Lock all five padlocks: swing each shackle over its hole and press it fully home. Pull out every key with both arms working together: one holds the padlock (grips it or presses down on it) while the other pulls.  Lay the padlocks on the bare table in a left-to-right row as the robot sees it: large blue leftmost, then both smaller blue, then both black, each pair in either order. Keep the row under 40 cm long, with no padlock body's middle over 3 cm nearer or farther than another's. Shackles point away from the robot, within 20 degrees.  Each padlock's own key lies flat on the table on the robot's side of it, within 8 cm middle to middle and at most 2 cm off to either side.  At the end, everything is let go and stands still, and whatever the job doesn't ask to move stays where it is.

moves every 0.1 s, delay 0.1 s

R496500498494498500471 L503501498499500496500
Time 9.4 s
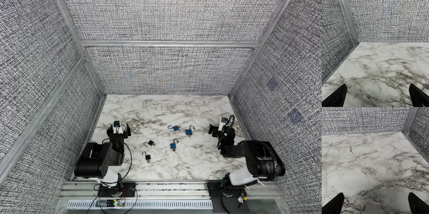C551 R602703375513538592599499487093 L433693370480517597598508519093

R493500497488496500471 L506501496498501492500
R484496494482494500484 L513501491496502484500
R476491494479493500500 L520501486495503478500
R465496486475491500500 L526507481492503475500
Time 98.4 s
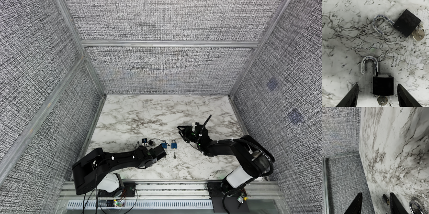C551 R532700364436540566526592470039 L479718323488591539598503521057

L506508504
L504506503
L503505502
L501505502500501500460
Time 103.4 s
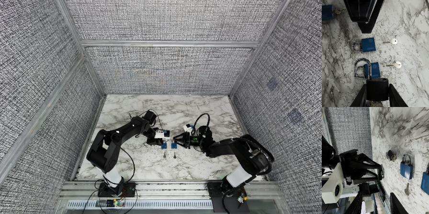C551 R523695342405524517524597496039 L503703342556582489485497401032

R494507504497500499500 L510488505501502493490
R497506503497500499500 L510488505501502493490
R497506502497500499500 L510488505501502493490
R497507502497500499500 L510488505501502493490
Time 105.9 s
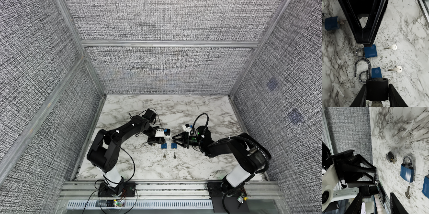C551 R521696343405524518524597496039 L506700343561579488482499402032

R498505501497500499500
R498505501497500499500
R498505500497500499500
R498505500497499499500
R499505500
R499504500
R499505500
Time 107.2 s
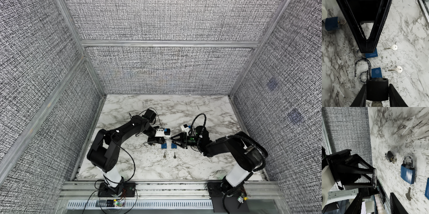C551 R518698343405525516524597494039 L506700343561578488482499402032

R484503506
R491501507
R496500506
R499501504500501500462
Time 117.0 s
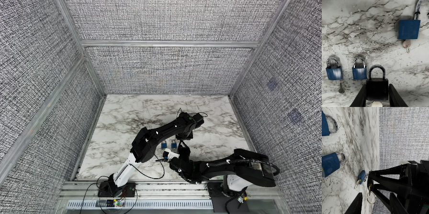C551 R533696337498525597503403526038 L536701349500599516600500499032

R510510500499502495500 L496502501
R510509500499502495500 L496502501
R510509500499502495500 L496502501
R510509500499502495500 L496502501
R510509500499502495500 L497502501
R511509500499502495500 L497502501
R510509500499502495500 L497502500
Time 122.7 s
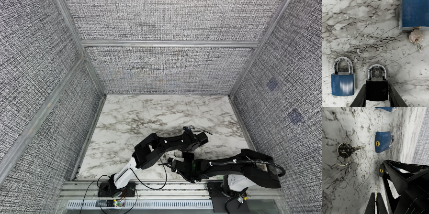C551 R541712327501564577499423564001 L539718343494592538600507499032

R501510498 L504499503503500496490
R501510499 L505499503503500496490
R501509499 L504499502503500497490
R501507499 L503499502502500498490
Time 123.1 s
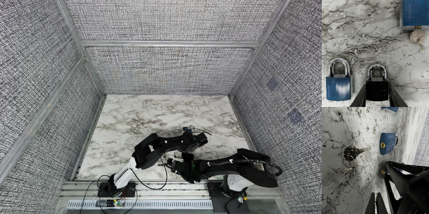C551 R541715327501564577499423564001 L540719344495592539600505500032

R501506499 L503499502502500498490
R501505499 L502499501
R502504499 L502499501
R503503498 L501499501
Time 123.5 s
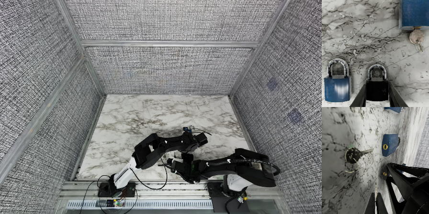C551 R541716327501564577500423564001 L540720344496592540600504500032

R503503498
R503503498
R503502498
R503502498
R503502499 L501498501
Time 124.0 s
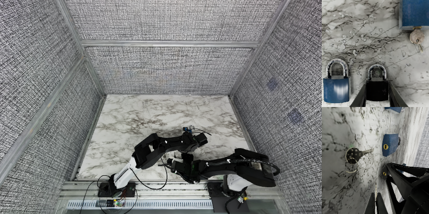C551 R541716327501564577500423564001 L540720344496592540600504500032

R503502499 L501498500
R503502498 L501498499
R503502498 L500498498
R503502498 L500498498
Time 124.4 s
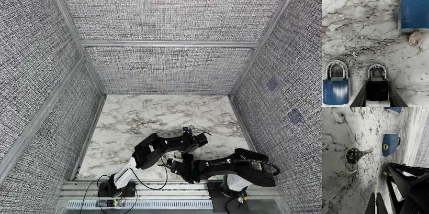C551 R541716327501564577500423564001 L540720345496591541600504500032

R503502498 L500498498
R503502498 L500498498
R502502499 L500498498
R502501499 L500498498
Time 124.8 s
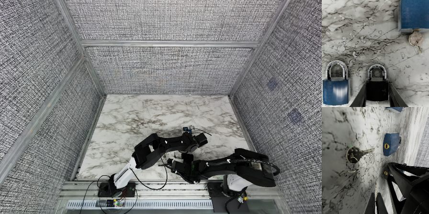C551 R541717327501564577500423564001 L540720345497591542600504500032

L500498498
L500498498
L500498498
L501498499
L501498499
L501498499
L501498499
L501498499
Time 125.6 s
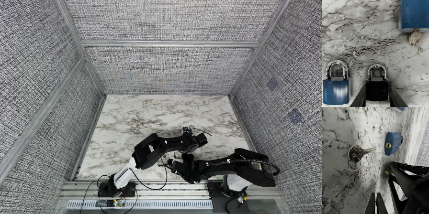C551 R541717326501565576499424565001 L540720344497591542600504500032

L501498499
L501498499
R499499500500500500516 L501498499500500499522
R499499500500500500516 L501498500500500499522
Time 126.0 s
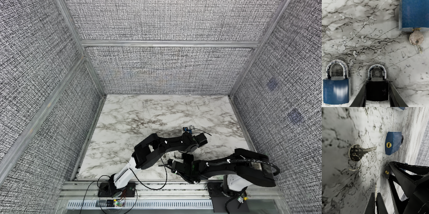C551 R542717326501565576499424565003 L540720344497591541600504500033

R499499500500500500512 L501498500500500499520
hold
hold
R498499501
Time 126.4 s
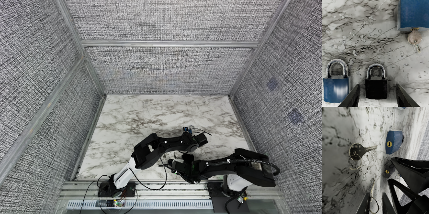C551 R542717326502565576499424565016 L540719344498591541600503500053

R498499497 L500497501
R498499494 L500493501
R498495489 L500484501
R498491485 L501476501
R497482485 L503470502
R497473488 L504466503
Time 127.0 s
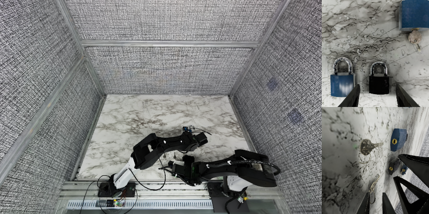C551 R542717323502566575498425566016 L540716344496592540600504500053

R497468494502501502540 L498471502502498496500
R500467498502501500540 L493478501502496493500
R502473500502501499523 L481486501503492487500
R502478501503500498500 L474493503505489482500
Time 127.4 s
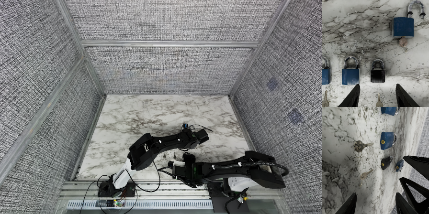C551 R541709320500566575501425566056 L538707343500591542600499501053

R501486501503500498500 L469496505506488478500
R500490501503500498500 L471493512507487475500
R497491501503499499500 L484492515507489478500
R495491502503499500500 L485491515507490478500
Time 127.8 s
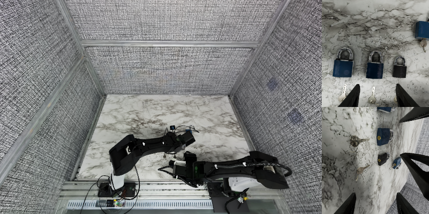C551 R543707320502567574500426567058 L523706341508589544598485512053

R495492502503499501500 L483492513507491478500
R495492502503499501500 L474495510506491480500
R491491503501500502500 L472491512506491480500
R488491505499500504500 L475489513507492479500
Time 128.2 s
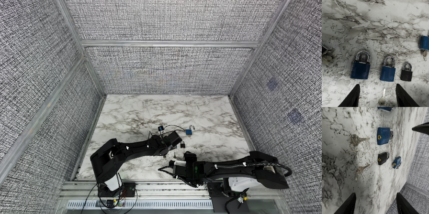C551 R543706320502567574499426567058 L512705341518585549593468520053

R485491506497501506500 L472490512507492479500
R488494504497500504500 L485492511506495484500
R481494506494501507500 L485491511506495485500
R475494508491501509500 L482491512506494484500
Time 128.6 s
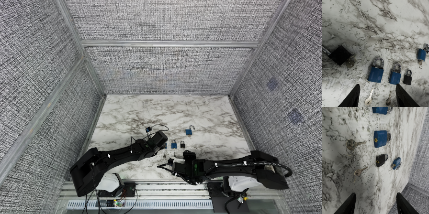C551 R541705321502569573503427569058 L500704342526580554584454527053

R468493512489502511500 L469492510506493482500
R473497508491500508500 L479492510506495486500
R469499508490499508500 L482489510506496485500
R464499511488499509500 L481490510507496484500
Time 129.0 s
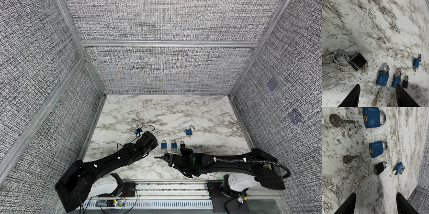C551 R535703324499575566513435575058 L489703342531574559575442533053

R458496515488500511500 L472491509507494483500
R452494517487501512500 L472489509507494483500
R450495516486500512500 L477487509508496482500
R450496516486500512500 L479488509508496483500
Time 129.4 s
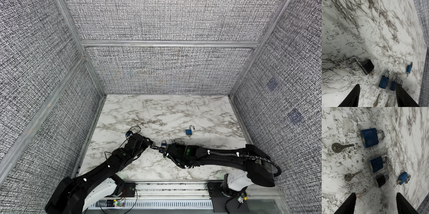C551 R525702330494582557522445581058 L478702343535567565562431538053

R453497515485500512500 L482489508508497483484
R454497515485501512500 L486488508509497483484
R454497515485501511500 L488487508509497482492
R453497515484502512500 L492486508509496481500
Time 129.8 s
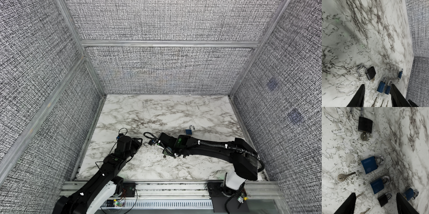C551 R512701337485587546530459586058 L468702343538559571547421541038

R454497514483502513500 L496485509510495480500
R460498511484502512500 L500484509510496482500
R461498510483502513500 L502484509510496484500
R461498509481503514500 L503481510510495485500
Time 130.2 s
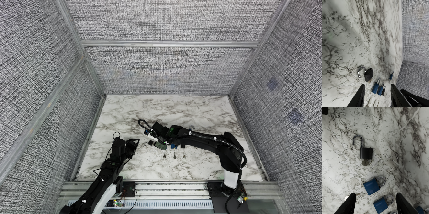C551 R499699343477591535538476589058 L465703342541551576530414542038

R464503508482503514500 L503481511510497489500
R470507505484502512500 L503483510509498492500
R480517500488500508500 L502483510508499495500
R483521498493499506500 L502485509507500497500
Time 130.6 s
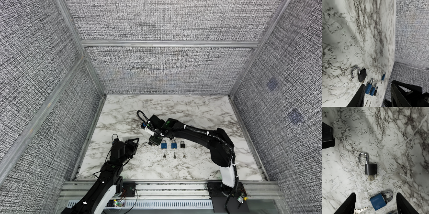C551 R491700347468592522544494589058 L465701343542544579520410539038

R485517499496499505500 L501487508507500498500
R486516501499498505500 L502487508507501498500
R488517502499498504500 L502487508507501499500
R490519502499498503500 L502488507506501499500
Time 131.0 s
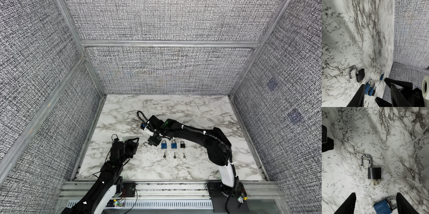C551 R489704346466592519545499589058 L466701344542543580519410539038

R490519502 L502489507506501499500
R491517502 L501489507506501499500
R491516502 L501489507506501499500
R491515502 L502489507506501499500
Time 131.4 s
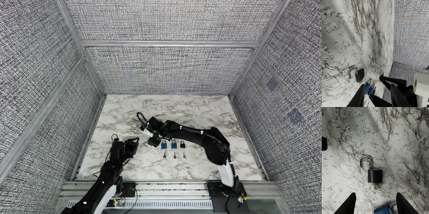C551 R489707347466592518545499589058 L466701344543543580519410539038

R491515502 L502489507506501499500
R492513502 L502489507506501499500
R493511501 L501489507506500499500
R493509501 L501489507506500499500
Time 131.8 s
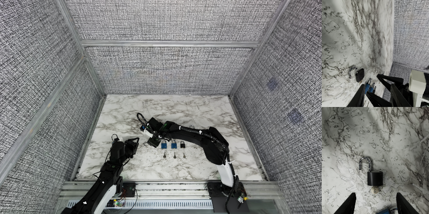C551 R488709347466592518545499589058 L466700344543543580519410539038

R494508501 L501489507506500499500
R494508500 L500489507506500499500
R494508500 L500489507506500499500
R494508500 L501490507505500499500
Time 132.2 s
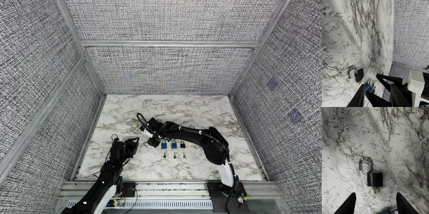C551 R488710347465592518545499589058 L466700344543542580518409538038

R494507501 L502491506505501499500
R494508501 L501491506505501499500
R494507500 L501491506505500499500
R494507501 L501491505505501499500
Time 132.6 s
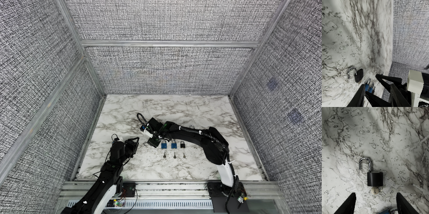C551 R488710347465592518545499589058 L466700344543542580518409538038

R494508501 L501491505505501500500
R494507501 L501491505505501500500
R494508501 L501491505505501500500
R494508500 L501491505505501500500
R494507501 L501491505505501500500
R494507501 L501491505505501500500
R494507501 L501491505505501500500
R494507500 L501492505504501500500
R494507501 L501494504504501500500
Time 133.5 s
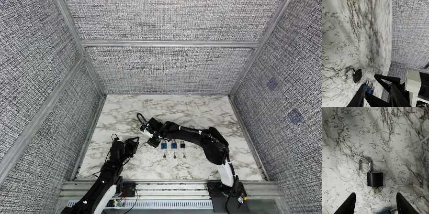C551 R488710347465592518545499589058 L466699344543540581518409536038

R495507500 L501495503
R496506500 L500496502
R496505501 L500498501
R496505500
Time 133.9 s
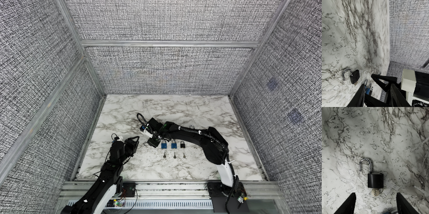C551 R487710347465592518545500590058 L466698345544539581518408534038

R496505500
R496505500
R496505500
R495508501
R494511501500500501500
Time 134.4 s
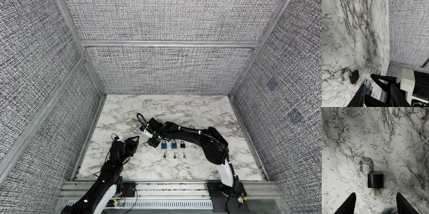C551 R487711347465592518545500590058 L466698345544538582518407534038

R493517502
R493521502
R493524502
R494525501
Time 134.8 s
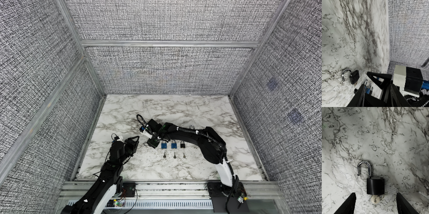C551 R486715348465592517545500589058 L466698345544538582518407533038

R493521501
R493517502
R493511502
R494507501
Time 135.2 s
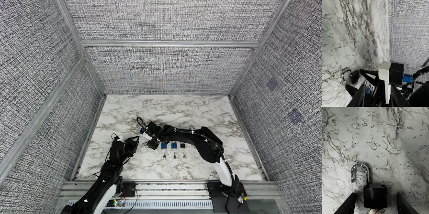C551 R486721348465592517545500589058 L466698345544538582518407533038

R496508500
R498508499
R499508499500500500460
R499508498500500499460
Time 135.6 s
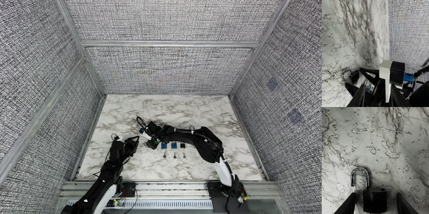C551 R485721349464591519545500589049 L466698345544538582518407533038

R499509497499500499461
R500509497499500499469
R500508497499500499469
R500508497499499499469
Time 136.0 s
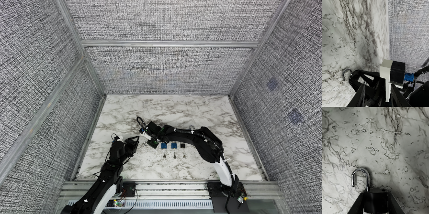C551 R485721349463591519546500589033 L466698345544538582518407533038

R500503497 L504499500500503499500
R500498497 L508499499500507499500
R500487497 L517497497501514498500
R500476497 L526493496503520497500
R505465497499496500490 L536488495505524496500
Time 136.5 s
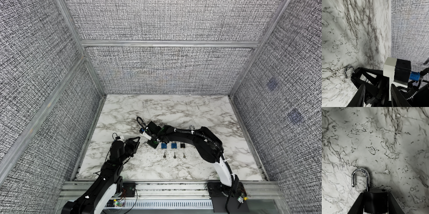C551 R485721349464592518546500589033 L468700344549540577520408535038

R507454498501493503490 L543483495507526496500
R516449498502488507490 L549477495509527495500
R525445499504483511490 L553472496510527495500
R521457498503485510490 L539472500510519495500
